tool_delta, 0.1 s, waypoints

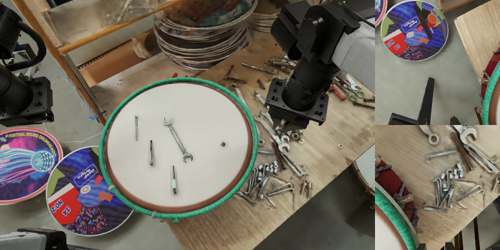R 151 464 288, -13 99 0, 92 12 -38, 17. L -316 404 294, -5 97 23, 98 1 18, 21. Camera 655, -7 84 54, 100 8 0

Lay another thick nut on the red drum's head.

R511525541491502472499 L500500500500500500499
